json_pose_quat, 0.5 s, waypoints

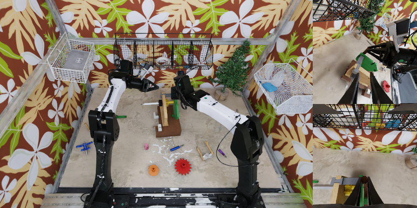R 520 -39 230, 83 8 -55, 9 -100 -2, 13. L 510 83 260, 17 -90 -40, -78 -37 51, 20. Camera -125 85 874, 64 -1 -77, -1 -100 0
{"right": {"position": [0.520, -0.039, 0.230], "rotation": [0.028, -0.879, -0.035, -0.475], "gripper": 0.013}, "left": {"position": [0.510, 0.083, 0.260], "rotation": [0.459, 0.770, -0.325, 0.302], "gripper": 0.020}}

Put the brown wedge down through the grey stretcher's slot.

{"right": {"position": [0.515, -0.040, 0.221], "rotation": [0.029, -0.878, -0.033, -0.478], "gripper": 0.000}, "left": {"position": [0.511, 0.083, 0.260], "rotation": [0.460, 0.770, -0.324, 0.301], "gripper": 0.018}}
